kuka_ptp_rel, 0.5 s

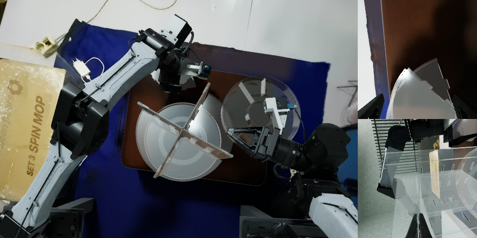R joints -1 76 14 34 -69 67, 247 -157 241, 33 93 -16, -10 -13 -99, 3. L joints -33 163 138 -55 14 66, 449 -32 28, 1 -30 -95, -98 17 -6, 93. Camera 174 -38 835, 16 1 -99, 5 -100 0

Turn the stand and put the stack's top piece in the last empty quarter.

R: PTP_REL {A1 1.40, A2 2.38, A3 -1.50, A4 5.26, A5 1.30, A6 1.52}
R: GRIP(0.0)
L: PTP_REL {A1 0.01, A2 -0.46, A3 -0.97, A4 0.54, A5 0.01, A6 0.01}
L: GRIP(94.6)
